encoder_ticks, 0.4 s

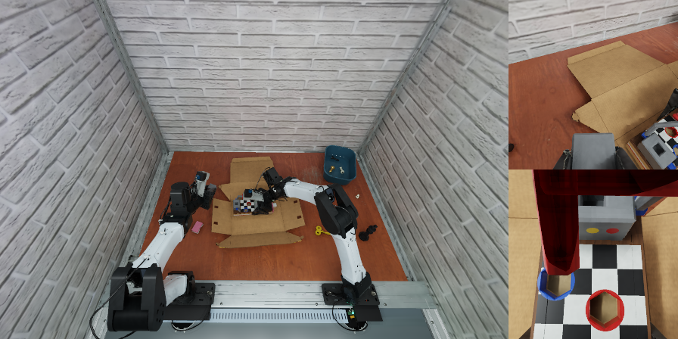R joints 35 128 90 -28 -34 -53, 355 60 31, -6 66 -75, 100 9 0, 68. L joints 1 66 33 6 21 11, 357 240 180, 83 -36 -42, -40 -92 0, 30. Camera -124 64 901, 63 -1 -78, 0 -100 1
2442,3507,3070,1729,1656,1440,68,2055,2798,2423,2121,2292,2169,30

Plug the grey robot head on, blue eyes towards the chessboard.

2443,3511,3071,1722,1669,1443,57,2055,2798,2423,2121,2292,2169,24
